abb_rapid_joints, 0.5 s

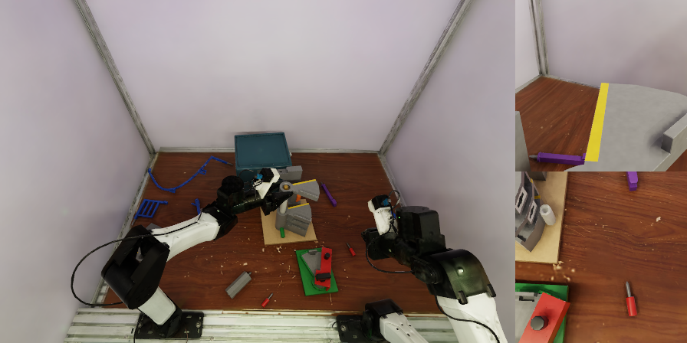R joints 11 41 63 -72 1 1, 190 -268 254, 63 11 -77, 18 -98 0, 21. L joints -37 93 55 35 31 1, 336 -45 258, 39 -92 -5, -92 -39 2, 42. Camera -110 35 874, 64 1 -77, 2 -100 0
T_ROB_R: MoveAbsJ [11.4,41.5,63.4,-72.0,1.5,1.2], vmax, fine, tool0;
T_ROB_R: g_MoveTo 21.0;
T_ROB_L: MoveAbsJ [-37.2,92.5,54.5,35.4,31.4,0.9], vmax, fine, tool0;
T_ROB_L: g_MoveTo 41.8;

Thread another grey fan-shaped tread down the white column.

T_ROB_R: g_MoveTo 20.2;
T_ROB_L: MoveAbsJ [-36.8,98.2,48.9,42.4,32.0,0.9], vmax, fine, tool0;
T_ROB_L: g_MoveTo 0.0;
